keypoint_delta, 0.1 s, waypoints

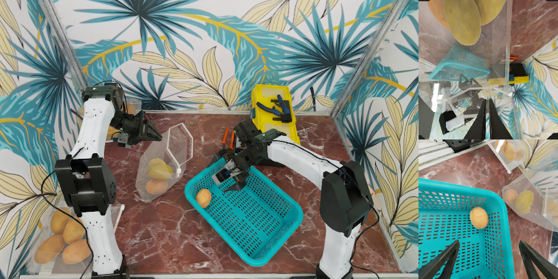R 51 733 428, -68 72 -15, -58 -41 71, 93. L -152 639 522, 72 69 9, -5 -8 100, 4. Camera 875, 2 78 63, 100 -3 0

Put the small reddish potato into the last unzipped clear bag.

R508506492509498486494497485 L500500500500500496499500505
